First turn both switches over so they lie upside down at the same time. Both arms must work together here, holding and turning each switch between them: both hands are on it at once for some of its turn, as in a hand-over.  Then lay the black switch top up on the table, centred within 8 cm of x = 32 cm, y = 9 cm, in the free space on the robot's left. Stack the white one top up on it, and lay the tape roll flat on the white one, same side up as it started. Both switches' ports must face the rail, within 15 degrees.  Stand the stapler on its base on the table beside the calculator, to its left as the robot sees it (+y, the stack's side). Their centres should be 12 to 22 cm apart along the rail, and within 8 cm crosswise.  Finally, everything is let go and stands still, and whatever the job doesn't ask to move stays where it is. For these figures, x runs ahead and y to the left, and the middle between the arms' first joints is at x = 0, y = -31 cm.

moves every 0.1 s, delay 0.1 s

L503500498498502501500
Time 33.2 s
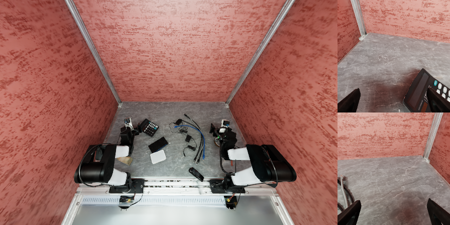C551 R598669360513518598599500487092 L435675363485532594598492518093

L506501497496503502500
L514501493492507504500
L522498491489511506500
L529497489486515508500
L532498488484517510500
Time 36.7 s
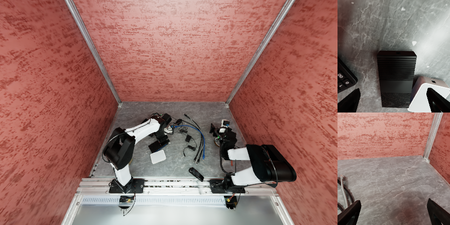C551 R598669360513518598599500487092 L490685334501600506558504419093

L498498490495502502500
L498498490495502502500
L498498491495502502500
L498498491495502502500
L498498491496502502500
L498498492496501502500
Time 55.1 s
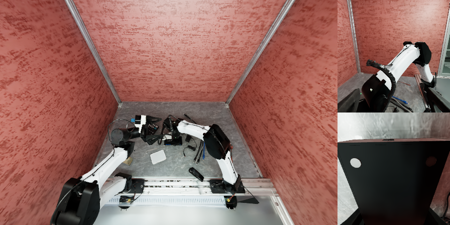C551 R516698337498600504502496600067 L495613319597480512512497401092

R508508490495500497490
R508508490495500497490
R507507490495500497490
R507507490495500497490
R506506492495500498490
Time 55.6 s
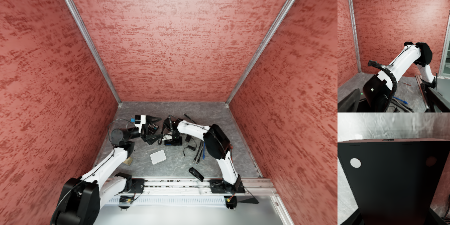C551 R516698337498600503502497600067 L495613319597480513513497401092

R505506492496500498490
R505506492496500498490
R505510493496500498490
R504514493496500498490
R505514492495500498490
R507511491495500498490
R506501492495500498527
R505490492496500499527
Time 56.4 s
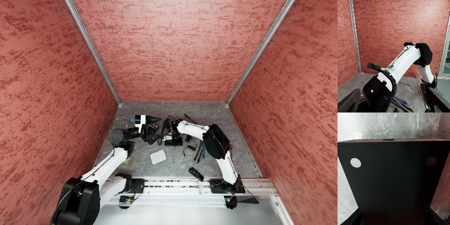C551 R517699337499600503502497600070 L495613319597479513513496401092

R504486493496500499519
R503482494497500499500
R501475496
R503471495
R502463495
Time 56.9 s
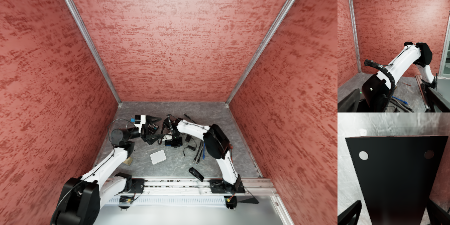C551 R517697336501600501502499600090 L495613319597479513513497401092

R502455495498500502500
R503450494499500509500
R505449491500500515500
R508453487499500521500
R508459489499500525500
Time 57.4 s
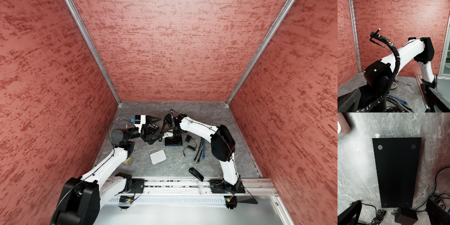C551 R517685335496600502502498600090 L495613319597479513513497401092

R505464491500500528500
R500465492501499531500
R496464492501498532500 L503504505498498501500
R494461494502498533500 L506507509496497502500
R493461495503498533500 L512516519490495504500
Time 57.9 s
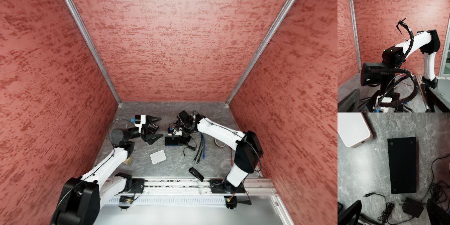C551 R523672330466594504508499600090 L495614320597480515514496401092

R494462494503498532500 L518522526486493506500
R492468495503497526500 L517518524488493506500
R492467495503497526500 L517520527487492508500
R493466495503497527500 L518523527487491509500
R496470495502498524500 L516520522490493509500
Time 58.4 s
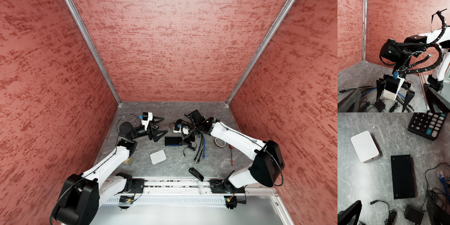C551 R524663328441580507510499600090 L500623328596490526523479405092

R496465495503498526500 L516526520489493511500
R495462494503498528500 L516528518489493513500
R496467494502498524500 L515520513492496511500
R497464495503498525500 L514525509492496514500
R497461495504498527500 L513529507492496516500
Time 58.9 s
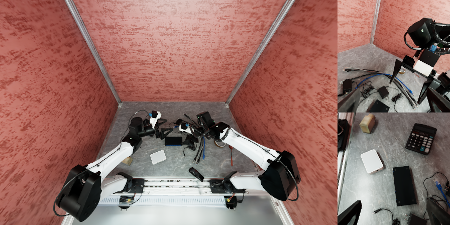C551 R526656326424564510512499599090 L506635336593509536536466413092

R498467494503498524500 L512523504495498514500
R499462494504497526500 L511527502494499516500
R499457493505497528500 L510531500493500518500
R500464494504497523500 L510520498496501514500
R500460493505497525500 L508523495496502517500
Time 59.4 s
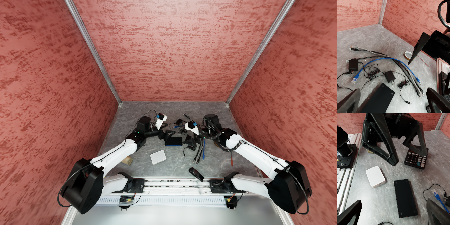C551 R527648325411543513515502599090 L509649338587533538548463421092

R501456493506497528500 L506527492496502519500
R504455490506498531500 L505530488495504522500
R505449490507498532500 L501534484494506525500
R505444490509497533500 L497534481494507526500
R507442490510497532500 L496533479494508526500
